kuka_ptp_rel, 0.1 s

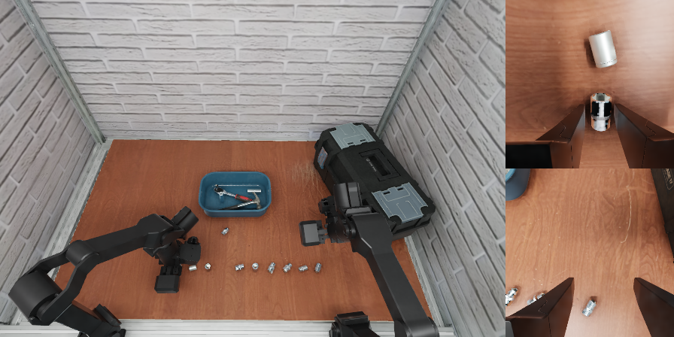R joints 7 63 55 -57 0 0, 251 -274 154, 43 5 -90, 12 -99 0, 48. L joints -35 90 48 -48 0 54, 199 165 14, 0 0 -100, -100 -2 0, 24. Camera -115 -58 883, 63 -1 -78, 0 -100 1

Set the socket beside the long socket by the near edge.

R: GRIP(49.5)
L: PTP_REL {A1 -0.31, A2 -0.29, A3 2.20, A4 -1.86, A5 0.13, A6 -0.99}
L: GRIP(24.3)
